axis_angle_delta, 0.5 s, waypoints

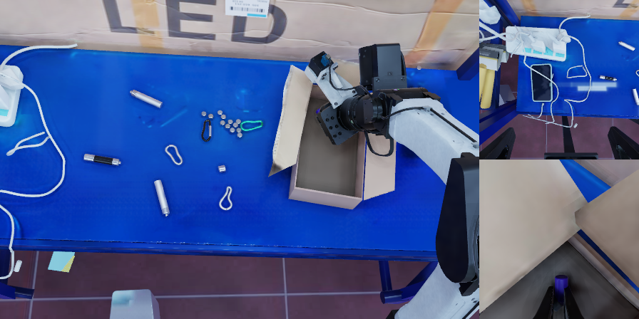R 417 -239 34, 39 27 -88, 57 -82 0, 12. L 274 353 296, 44 0 -90, 0 -100 0, 95. Camera 0 -1 853, 37 -9 -92, -3 -100 8

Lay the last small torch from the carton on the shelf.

right position: -0.8 -1.0 4.7; rotation: -0.02 0.32 -0.95 2.6; gripper: 0.0
left position: 0.0 0.0 0.0
